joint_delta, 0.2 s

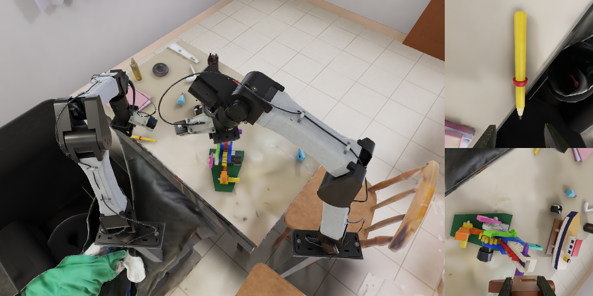R joints 62 107 124 -81 11 -49, 223 46 293, 38 29 -88, 85 26 45, 23. L joints 10 114 86 -61 -3 108, 369 381 59, 1 5 -100, -99 14 0, 43. Camera -189 0 857, 53 3 -85, 5 -100 -1

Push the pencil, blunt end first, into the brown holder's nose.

R528477504497422410477 L500500500500500500501
